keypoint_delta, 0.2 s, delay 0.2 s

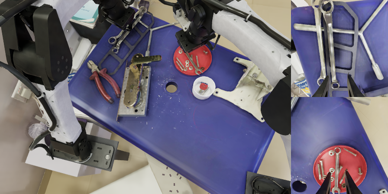R 81 600 367, -10 97 22, 89 -1 45, 22. L -131 590 452, 14 98 12, 79 -4 -62, 28. Camera 663, -10 95 31, 99 10 0

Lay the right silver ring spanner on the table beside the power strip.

R501494499500498505492499501 L501508502485504502491501495
